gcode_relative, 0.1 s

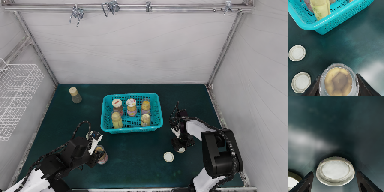R 244 -271 18, 0 -1 -100, 34 -94 1, 71. L 187 162 123, 57 -36 -74, -54 -84 0, 53. Camera -127 -50 895, 65 -2 -76, -1 -100 1

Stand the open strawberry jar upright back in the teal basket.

T1 G91 G1 X-0.4 Y-0.1 Z-0.2 A0.0 B0.0 C0.0 S71.6
T2 G91 G1 X0.0 Y0.0 Z0.0 A0.0 B0.0 C0.0 S38.3
